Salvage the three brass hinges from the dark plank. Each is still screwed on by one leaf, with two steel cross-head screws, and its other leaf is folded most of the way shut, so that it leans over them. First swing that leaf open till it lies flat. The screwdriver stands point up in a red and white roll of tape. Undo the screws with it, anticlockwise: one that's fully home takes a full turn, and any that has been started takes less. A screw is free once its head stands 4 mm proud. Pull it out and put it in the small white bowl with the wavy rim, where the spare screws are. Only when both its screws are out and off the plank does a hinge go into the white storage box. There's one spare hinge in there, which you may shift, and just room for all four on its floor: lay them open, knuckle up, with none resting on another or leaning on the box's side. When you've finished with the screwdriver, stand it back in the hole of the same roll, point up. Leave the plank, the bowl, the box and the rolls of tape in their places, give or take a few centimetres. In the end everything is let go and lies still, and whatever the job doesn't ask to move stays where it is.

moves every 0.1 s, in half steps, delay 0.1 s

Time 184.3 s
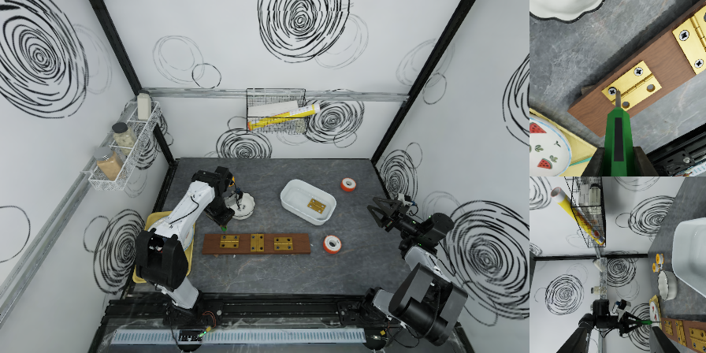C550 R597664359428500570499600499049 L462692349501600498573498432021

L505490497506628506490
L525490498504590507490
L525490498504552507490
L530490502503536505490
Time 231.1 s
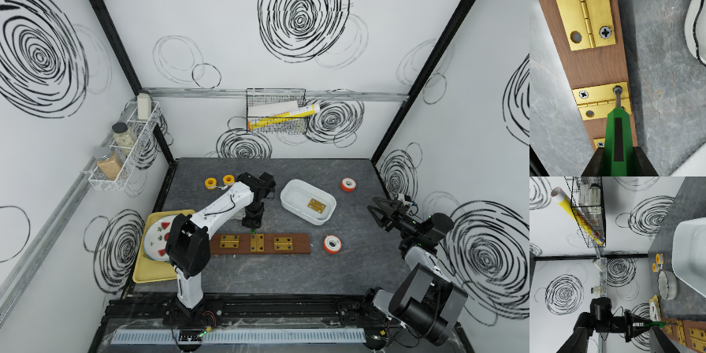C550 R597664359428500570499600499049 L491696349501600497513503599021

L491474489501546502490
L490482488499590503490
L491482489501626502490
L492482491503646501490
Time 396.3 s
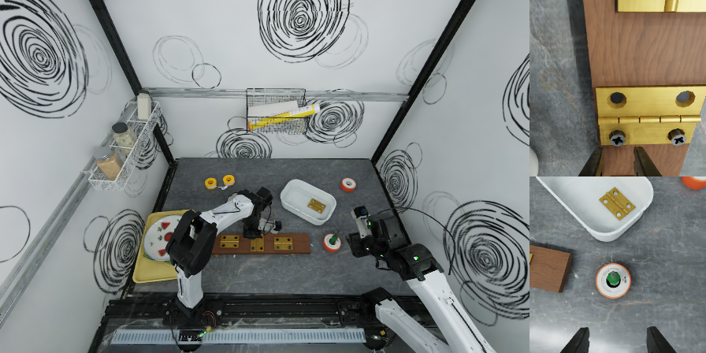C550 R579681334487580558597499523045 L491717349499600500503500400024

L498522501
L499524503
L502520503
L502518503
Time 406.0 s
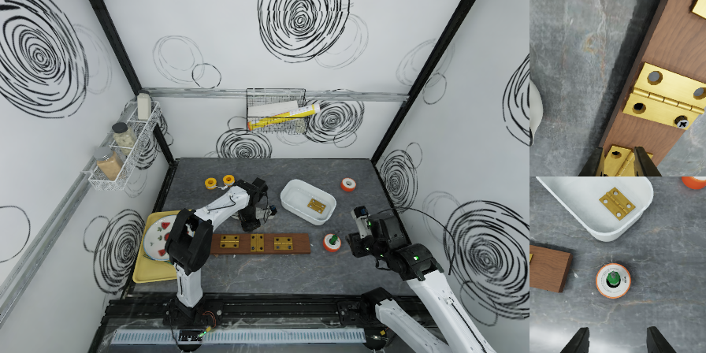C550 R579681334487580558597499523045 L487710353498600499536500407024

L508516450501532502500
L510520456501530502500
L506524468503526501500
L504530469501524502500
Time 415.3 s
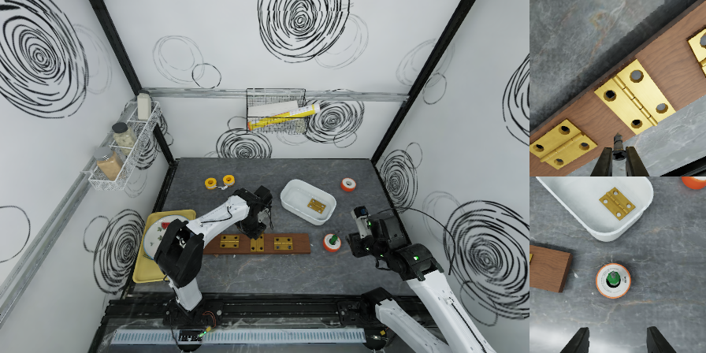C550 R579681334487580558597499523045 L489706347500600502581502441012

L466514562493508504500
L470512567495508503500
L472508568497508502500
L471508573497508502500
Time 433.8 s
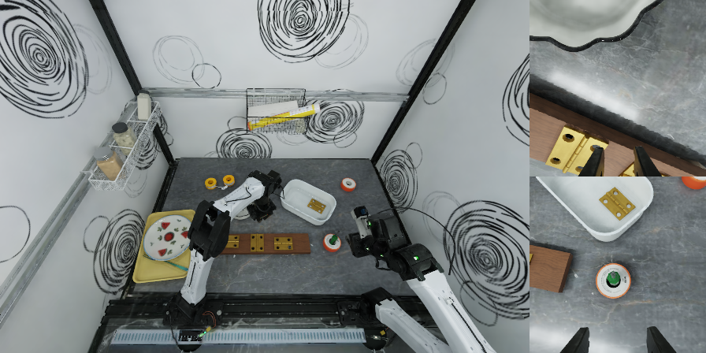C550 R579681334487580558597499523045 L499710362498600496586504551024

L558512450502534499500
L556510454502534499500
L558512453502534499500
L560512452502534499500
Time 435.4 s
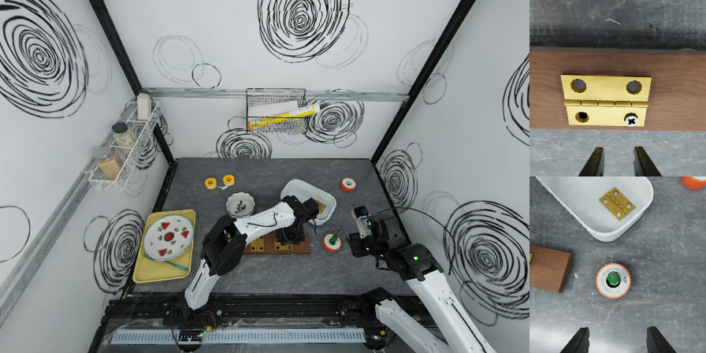C550 R579681334487580558597499523045 L525711338498600498600502506024

L517542501499510503500
L512540504499508503500
L509538506
L507536507
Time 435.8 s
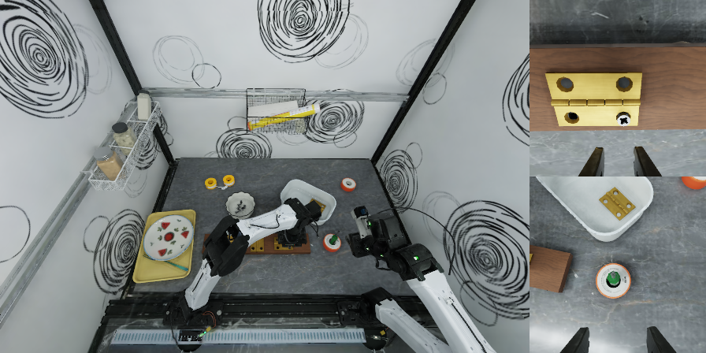C550 R579681334487580558597499523045 L526712337499600498600501503024

L506536506
L504536507
L504536507
L504536507
L504536507
L504536507
L503536505
L503532505
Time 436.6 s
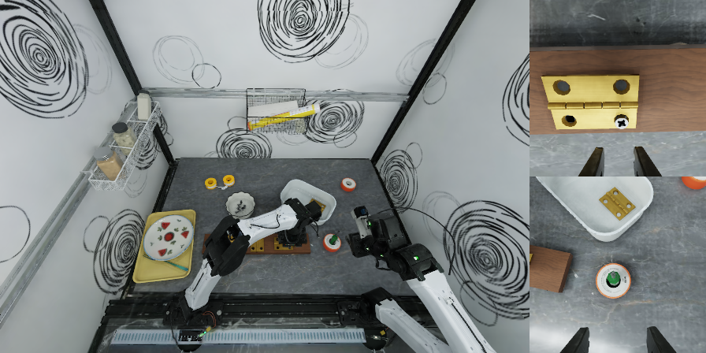C550 R579681334487580558597499523045 L527713338499600498600501502024

L502520503
L499510503
L498508501
L498508501
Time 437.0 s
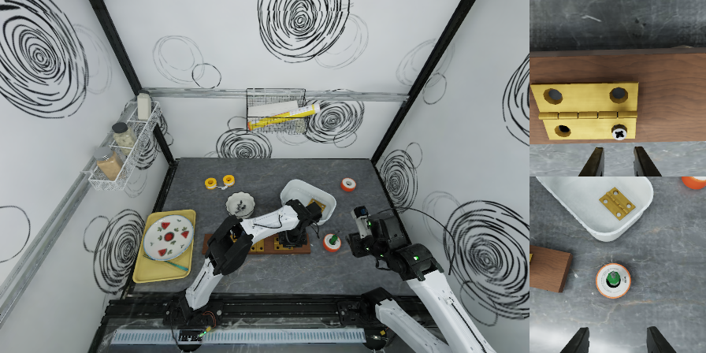C550 R579681334487580558597499523045 L527716338498600498600502501024

L498510501
L498510501
L498510501
L498510501
L498510501
L497508499
L497510499
L497510499
L497510499
L497508499
L497512502
L497514502
L497520502
L496524500
L496528500
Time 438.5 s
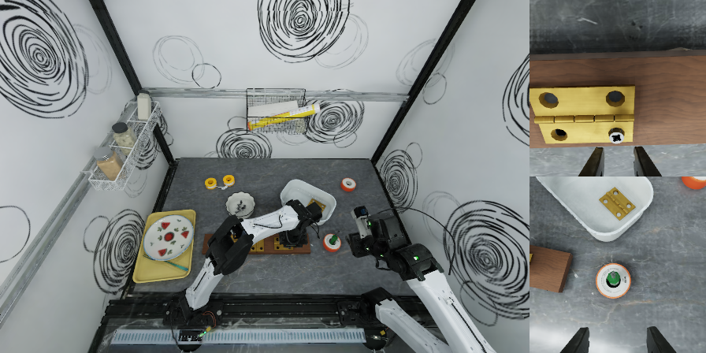C550 R579681334487580558597499523045 L528716338499600499600501501024

L496532500
L496528500
L496522500
L496516500499500503495
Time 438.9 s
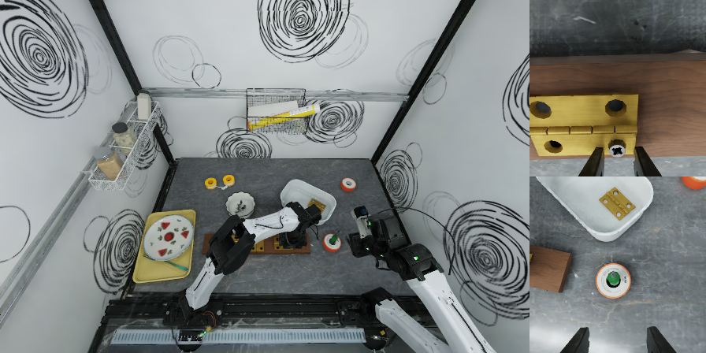C550 R579681334487580558597499523045 L528719338498600498600502501024

L496512500499500503495
L493512500499500503495
L494510499499500503495
L493510500499500503495
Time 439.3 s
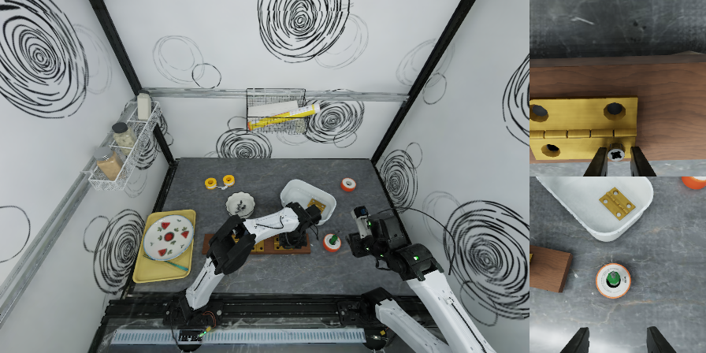C550 R579681334487580558597499523045 L528720338498600498600502501018

L493510500499500503495
L493510500499500503495
L494510499499500503495
L496510500498500501495
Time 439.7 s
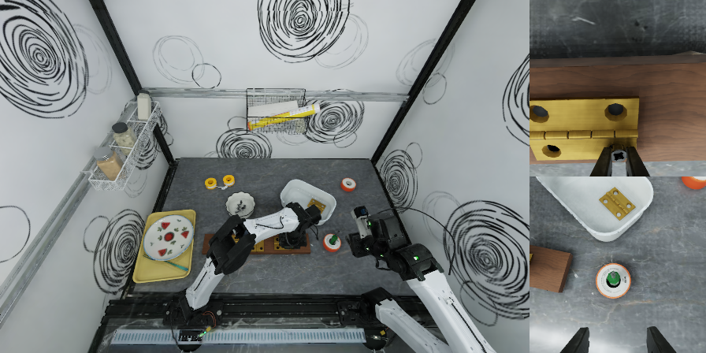C550 R579681334487580558597499523045 L528720338498600498600502501012

L496508500498500501495
L496508500498500501495
L494502499498482501509
L496496500498466501500
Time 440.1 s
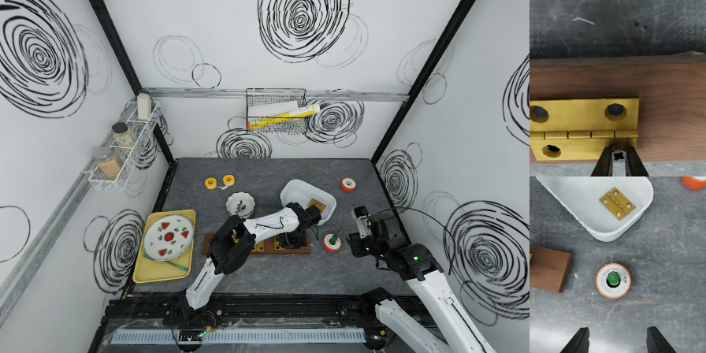C550 R579681334487580558597499523045 L528720338498600498600502501011

L496494500498450501500
L496492500498442501500
L496490500498438501500
L496488500498436501500
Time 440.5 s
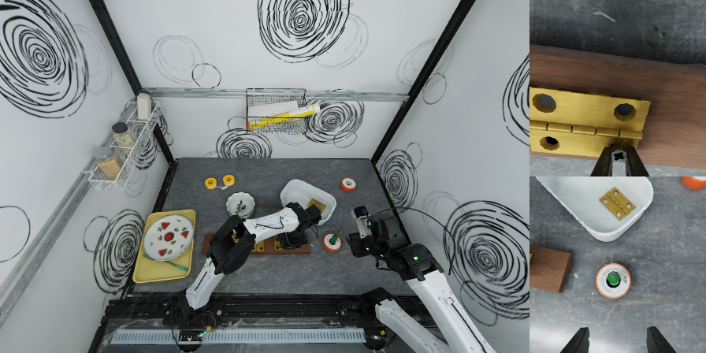C550 R579681334487580558597499523045 L528720338498600498598502520012

L496484500498436501500
L494482499498436501500
L494480499498434501500
L494476499498434501500
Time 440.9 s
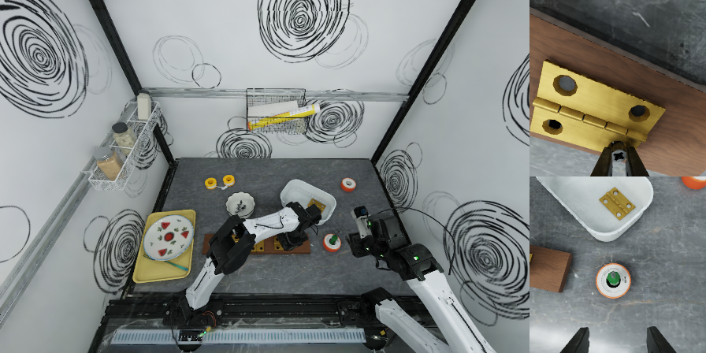C550 R579681334487580558597499523045 L528719338499600498588502547012

L494470499498434501500
L494466499498436501500
L494472499498452501500
L493478497498468501500
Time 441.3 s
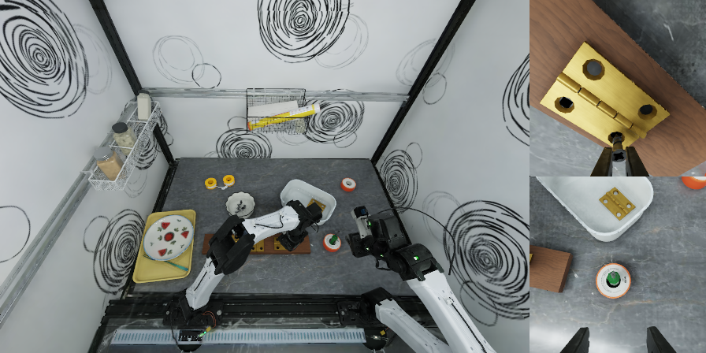C550 R579681334487580558597499523045 L528717338499600498571502570012

L492484495499482503500
L493486497498490501500
L493486497498494501500
L494486499
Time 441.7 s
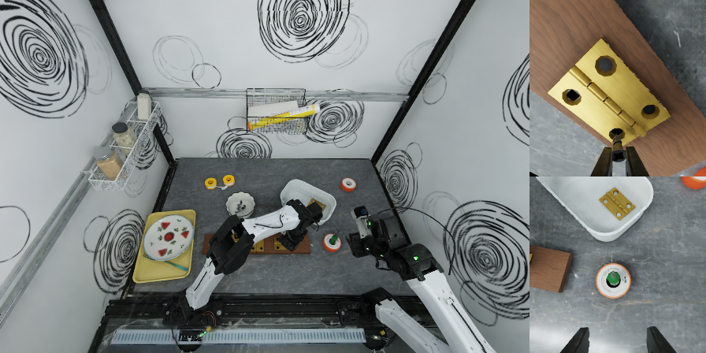C550 R579681334487580558597499523045 L528716338499600498565503576012

L494486499
L494486499
L494486499
L494486499
L494486499
L494486499
L494486499
L496486498
L494486499
L494486499
L496486498
L496488498
L494486499
L494486499
L496486498
L496488498
L494486499
L496488498
L494488499
L494478502
L492468503
L476456518
L460450533
R489502502497502499500 L439456549
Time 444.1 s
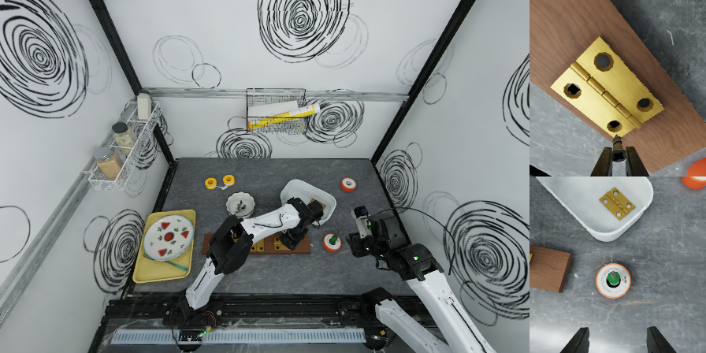C550 R579681334487580558597499523045 L528714339499600498565502576012

R481504503494502499500 L426458562
R479504504494504499500 L435464551
R465504508493508500515 L439464549
R454500513493512500515 L439464549
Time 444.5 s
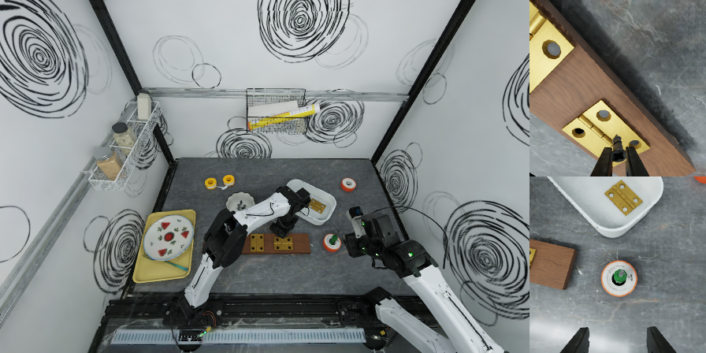C550 R576683334486583555597499525048 L518712349497600496562505578012

R449498514493514500509 L444464546
R447502517490518499513 L438464554
R443502518490520499512 L435464558
R447498517493520500506 L441464552
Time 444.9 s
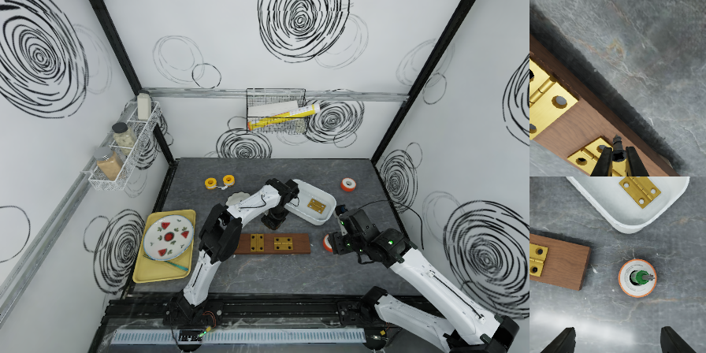C550 R566685335489587548597499524068 L510712357497600495562505578012

R441500516493520500513 L440468555
R437502517490520499513 L438474554
R440504515490518499507 L442478550
R439508513489518498506 L436488553
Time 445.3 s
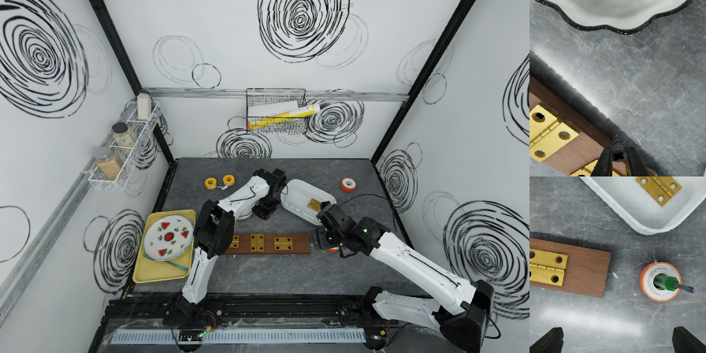C550 R554687337491590542598500520084 L501709367500600498562502578012

R440510510488516496506 L435498554
R444508510488514496500 L440502548495502503500
R448524507486514497500 L437502550
R453536504483516496500 L434500549
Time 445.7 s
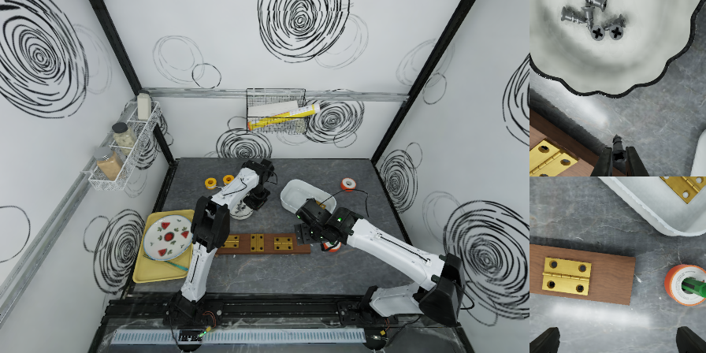C550 R543689340494593536599501514089 L492708376500600498562501578012

R457538499483512496500 L441498545
R456552498482512497500 L443512541
R456560498482512497500 L446526535495504503500
R458556498484510498500 L456530528495504503500
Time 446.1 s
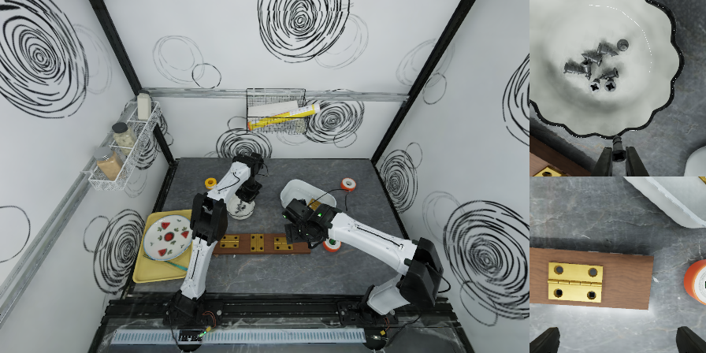C550 R537696341498596529600499509089 L484709385501600499562501578012

R455560500486510500500 L459542529
R451562501486508500500 L463550531
R458548501489508502500 L471540528
R456548502491506501500 L475538523
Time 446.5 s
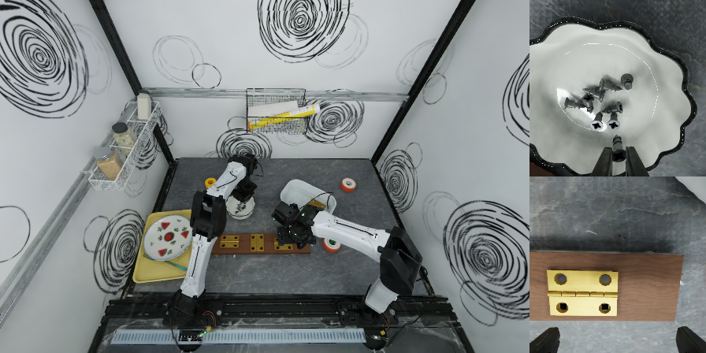C550 R531707342501598521600498505089 L479715389500600496563503577012

R457548499494504502500 L478536517
R460540500 L482530509
R468534499 L486522504
R482518497 L487516501498498501514
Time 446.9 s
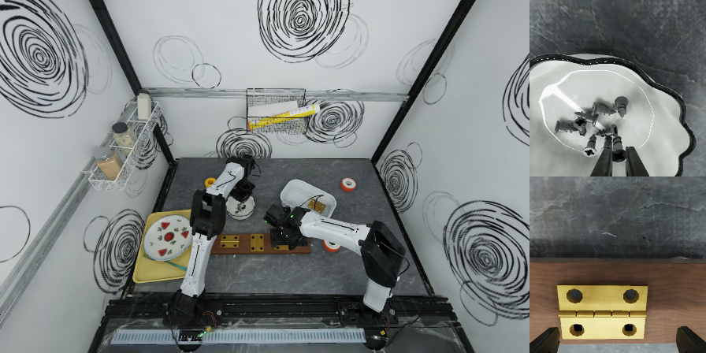C550 R525714342501598518600499504089 L477719391500600498564502577012

R489506498 L488512500498498501512
R492504495 L487512499497498502507
R496504493 L487510499
R496504493 L487510499
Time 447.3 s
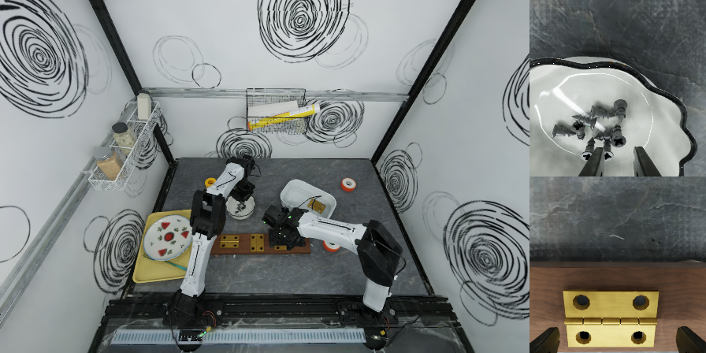C550 R524715343500598519600500503089 L477719392500600498564501577024

R498504494 L487510499
R498504494 L491496497
R498504494 L493484493
R498504494 L497458481498502501506
R498504494 L499434472498506501506
R500504493 L495428456500518500519
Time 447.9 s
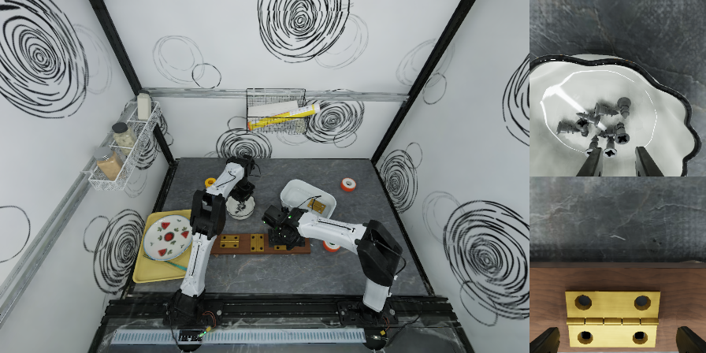C550 R523715343499598519600500503089 L477719390500600496564503577027

R502506492 L490418444503530501516
R505504492 L486422430506540498527
R504502495 L486434426506544498519
R505502497 L487456428508548497528
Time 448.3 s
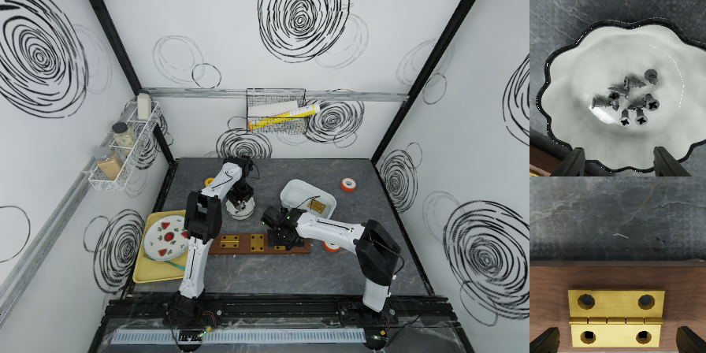C550 R523715343500598519600500503089 L474712382498600493573506568058

R505502497 L487470435508550497518
R505502497 L488476437509552496518
R505502497 L487476439511554495509
R505502497 L487474439513554494505
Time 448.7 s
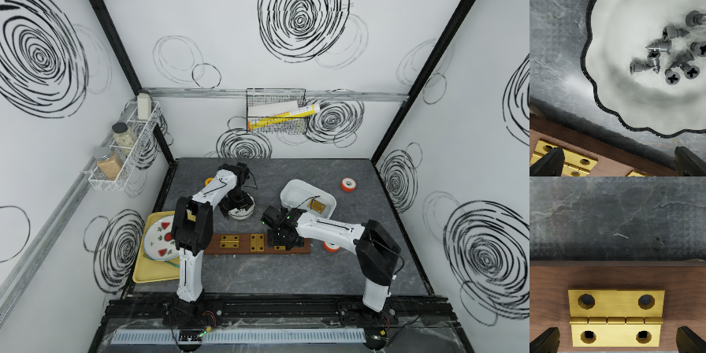C550 R523715343500598519600500503089 L471711369497600491587507549086

R505502497 L488474441514552496500
R505502497 L489480443514552496500
R505502497 L489488443511552495500
R503502498 L490500447509548496500
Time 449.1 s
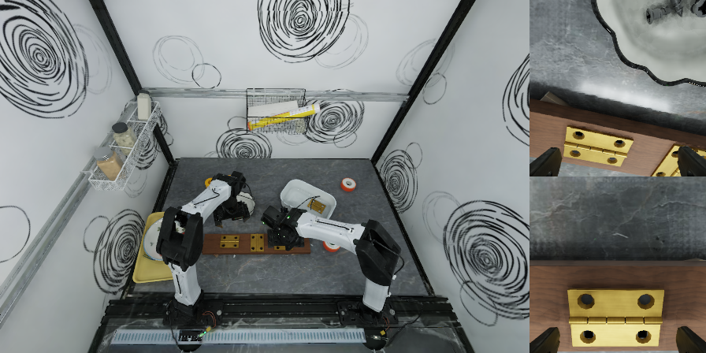C550 R523715343500598518600500503089 L468710357498600493596504526088

R503502498 L491506456509542496500
L496504467511532498500
L498504478512522497500
L499504487512514497500
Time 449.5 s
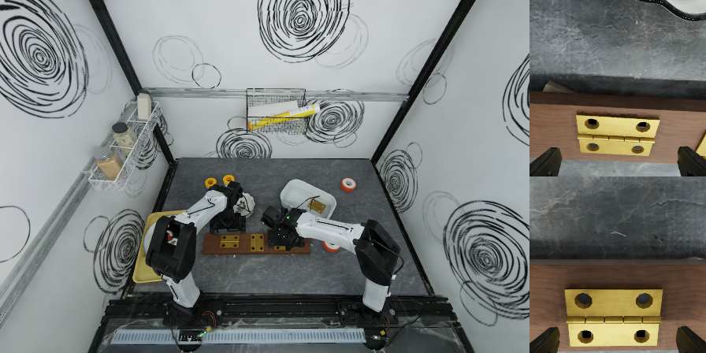C550 R523716342501598518600499503089 L466713349497600492600503508088

L498504489512510497500
L500502493511508498500
L501500494511506498500
L501494497511504498500
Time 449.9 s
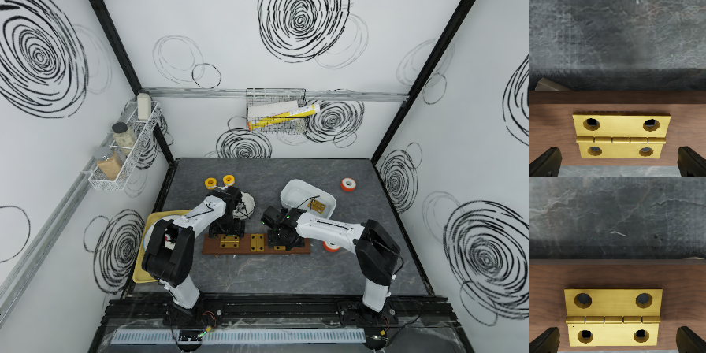C550 R523716342501598518600499503089 L465716346497600493600503503088

L500494496511502498500
L500496496511502498500
L500498496509502499500
L499494498508502497500
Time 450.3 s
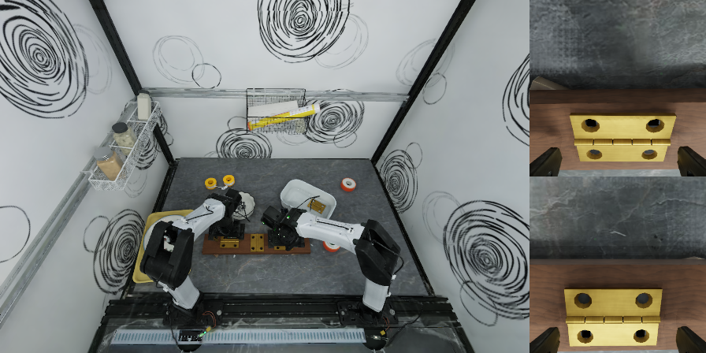C550 R523716342501598518600499503089 L465718344498600494600503502088

L501490502508502497500
L502488503508502497500
L501488502508500497500
L501488502508500497500
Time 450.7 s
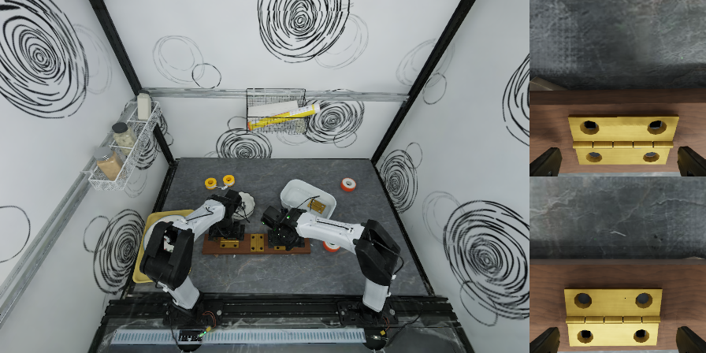C550 R523716342501598518600499503089 L465718344498600494600502502088

L501488502508500497500
L501486502508500497500
L501486502508500497500
L500486500506500498500
L500486500506500498500
L500486500506500498500
L500486500506500498500
L500486500506500498500
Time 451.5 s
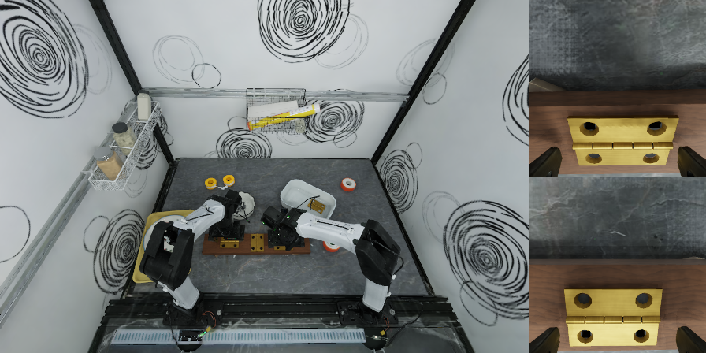C550 R523716342501598518600499503089 L465718344498600495600502502088

L500488500506500498500
L500494500
hold
hold
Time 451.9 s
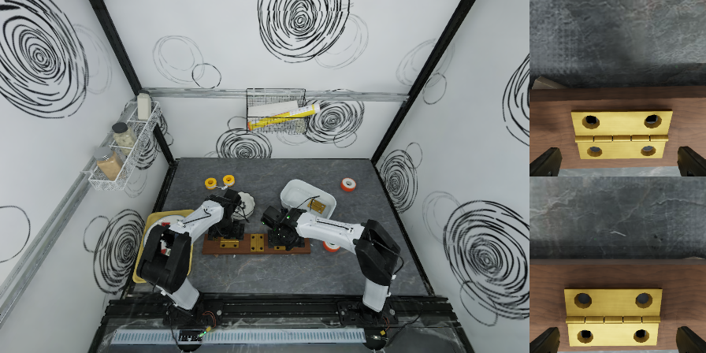C550 R523716342501598518600499503089 L465716344499600498600501502088

hold
R497504502 L499506498
R492508503500498500500 L500510500
R492514503 L500514500
R492518503 L500516504
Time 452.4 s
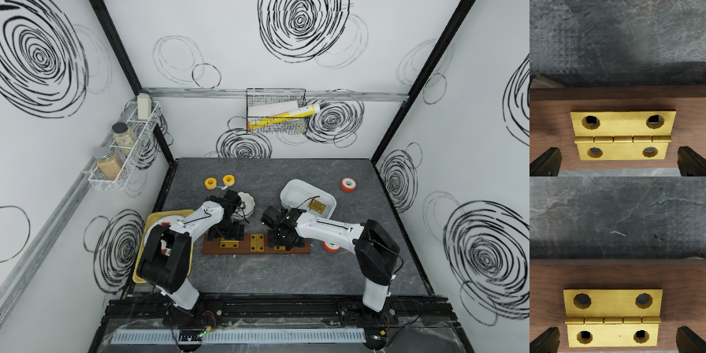C550 R523716342501598517600498503089 L465717344499600497600501502088

R491518504 L500520504
R492520503 L500522504
R496526500 L500524504
R499526498 L500520504
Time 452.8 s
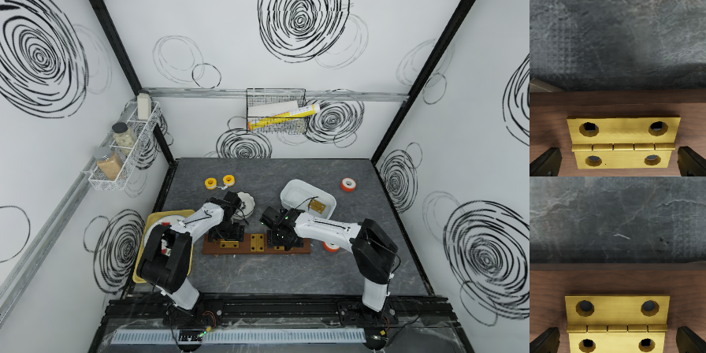C550 R522718343501598518600499503089 L465719344499600498600501502088

R499520498 L500516504
R499514498 L500514504
R499514498 L500514500
R501514497 L500514500
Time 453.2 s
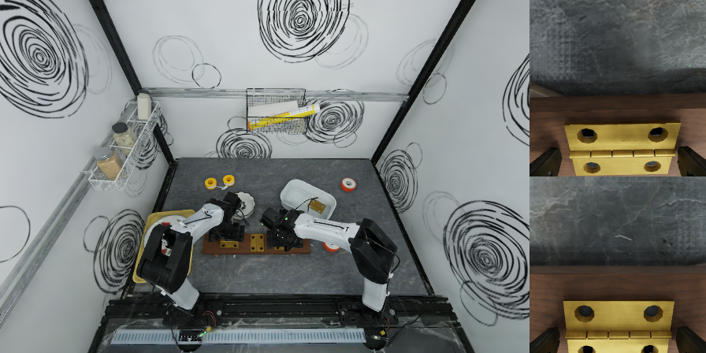C550 R522719343500598518600499503089 L465720344500600499600500502088

R501514497 L499514498
R501514497 L499512498
R501514497 L499512498
R502514496 L499512498
R502514496 L499512498
R502514496 L499512498
R501514497 L499510498
R502514496 L500510500
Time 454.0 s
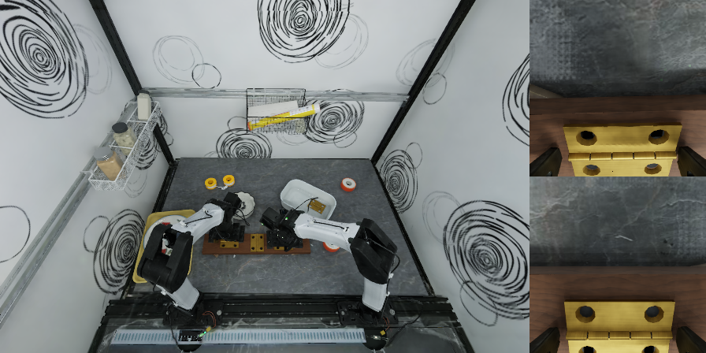C550 R522719343500598518600499503089 L465720344499600499600501502088

R501514497 L500508500
R502514496 L500508500
R502514496 L500508500
R501514497 L500508500
R502514496499498498495 L500508500498500501495
R502514496499498498495 L500508500498500501495
R503514498499498498490 L500508500497500499490
R505512497498498497490 L502508499497500499490
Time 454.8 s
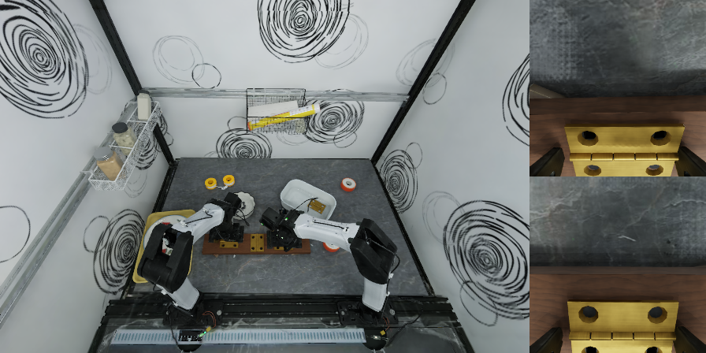C550 R521719343499598518600500503084 L465721344498600499600502501083

R508512497498498497490 L503508498496500498490
R509512496497498495490 L503506498496500498490
R509512496497498495495 L503506498496500498495
R509512496498498497495 L503506498496500498495
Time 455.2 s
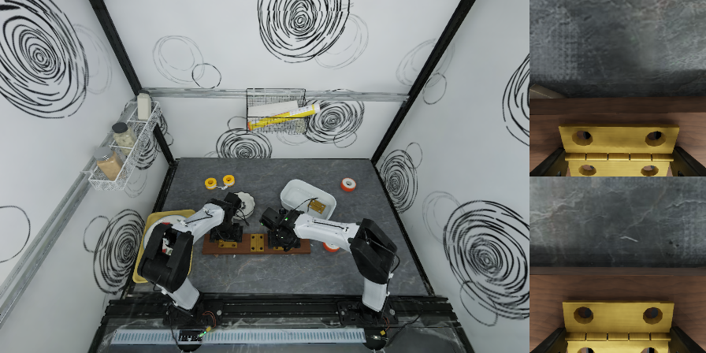C550 R521719343499598518600501503077 L464721344497600499600503501077

R509512496498498497495 L504508500496500498495
R509512496497500495505 L504508500498500497505
R509512496 L504506500
R509512496 L504506500
R509512496 L503506498
R509512496 L503506498
R509512496 L505508497
R509512496 L505506497
R507512496 L503506498
R507512496 L503506498
R507500496 L505506497
R508490497 L503506498
R510462508501502497500 L503506498
R515436519501506497500 L503506498
R519418540502512499500 L505506497
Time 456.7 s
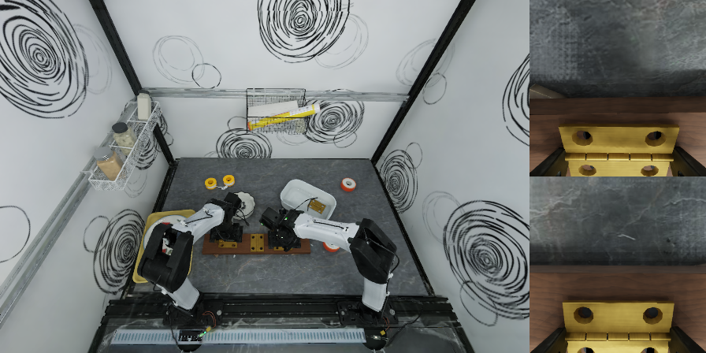C550 R522718343501599517600499503077 L464721344497600499600503501077

R520408564506518506500 L505506497
R523418566506520506500 L503508498
R532438568505520504500 L503508498
R532452572506520501500 L505506497
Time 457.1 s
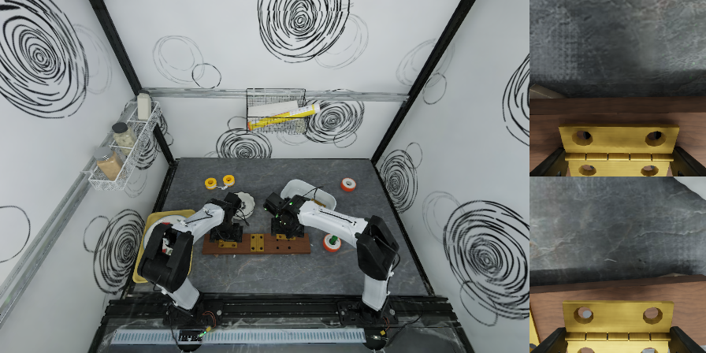C550 R525708351502598518600500494077 L464721344497600499600503501077

R528460570507520503500 L505506497
R528466577508520505500 L505500497
R529468581508520505500 L505494497
R530470588510520505500 L506488498
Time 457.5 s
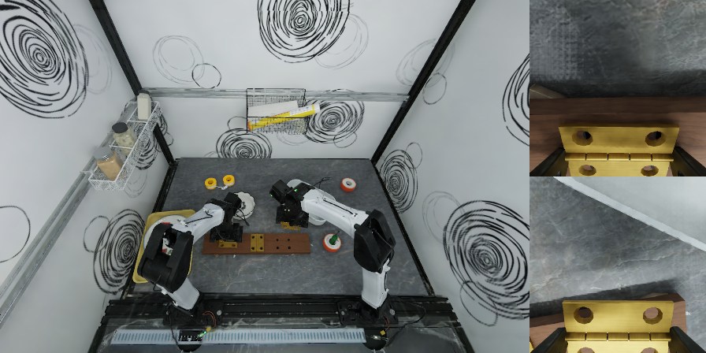C550 R531706361504599516598499483077 L464721344497600499600503501077

R531472592510522505500 L516474499
R532472591510522505500 L526460500
R531470592510520505500 L534450502
R531470592512522504500 L552450507
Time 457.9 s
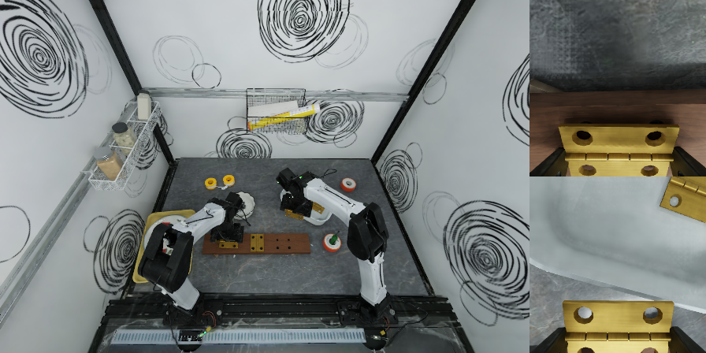C550 R536706374505598517596500471077 L466719344497600498600503500077

R534470590512522504500 L564456504
R534470590512522504500 L571464499496496498500
R537474588512524504500 L580472499496494498500
R537478588511524502500 L584476498498492497500
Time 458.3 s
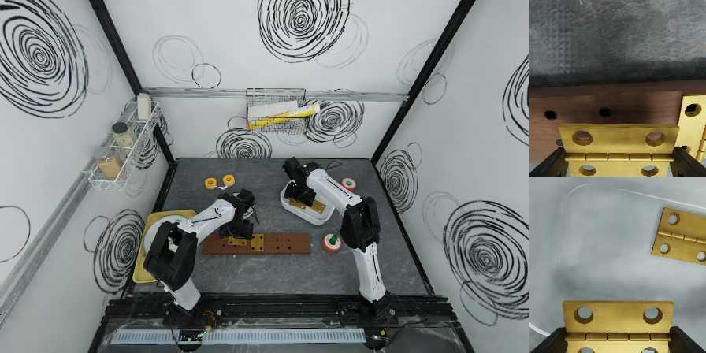C550 R541706388506598518592502461077 L476714345497600499600503497077

R538480580509524503500 L583480499498490497500
R529482564508518502500 L585480500498490497500
R525482546507516500500 L588480503498490497500
R519478533507512500500 L588480503500490496500
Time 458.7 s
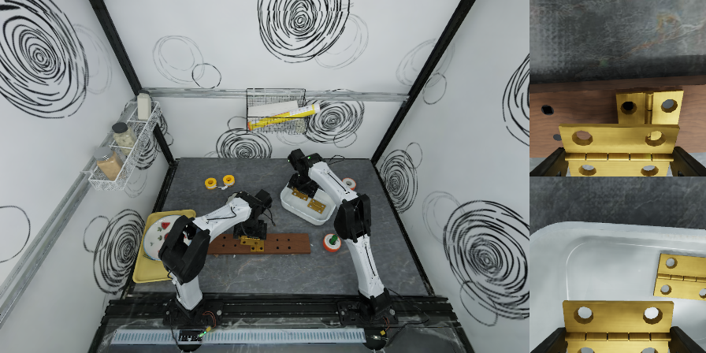C550 R546708400506598519587504451077 L489713345496600499600504497077

R512474523510508501500 L588482500498490497500
R511472517510506501500 L587482499498490497500
R511470514510506501500 L583484499498490497500
R510470515510504501500 L580492499498492497500
